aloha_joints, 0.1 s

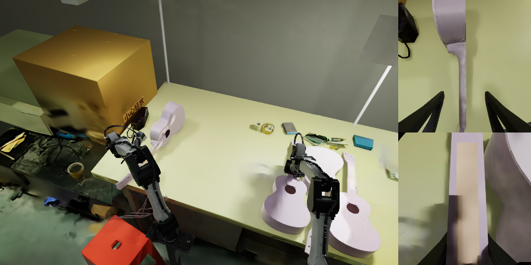R joints 15 136 108 -35 7 15, 548 -172 31, 46 0 -89, -2 -100 -1, 41. L joints 59 110 84 -48 40 63, 304 599 121, 66 -15 -73, -18 -98 4, 71. Camera -387 12 1136, 66 25 -71, 36 -93 0
[1.034, 1.919, 1.462, -0.834, 0.706, 1.094, 0.75, 0.268, 2.368, 1.880, -0.615, 0.120, 0.260, 0.43]

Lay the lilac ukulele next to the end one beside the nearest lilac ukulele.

[1.017, 1.950, 1.469, -0.765, 0.722, 1.040, 0.75, 0.268, 2.379, 1.879, -0.610, 0.124, 0.247, 0.00]
